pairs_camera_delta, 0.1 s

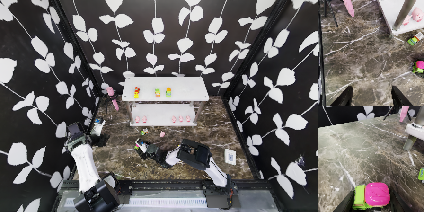R -141 280 911, -78 -17 60, 55 -65 53, 53. L -328 176 786, 15 0 99, 97 20 -14, 57. Camera 906, 1 -63 -78

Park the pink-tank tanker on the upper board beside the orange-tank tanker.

R: position x=-3 y=+0 z=-2 rotation rx=+0.1 ry=-0.4 rz=-0.3 grip=-6 | L: position x=+0 y=+0 z=+0 rotation rx=+0.1 ry=+0.1 rz=+0.0 grip=+1
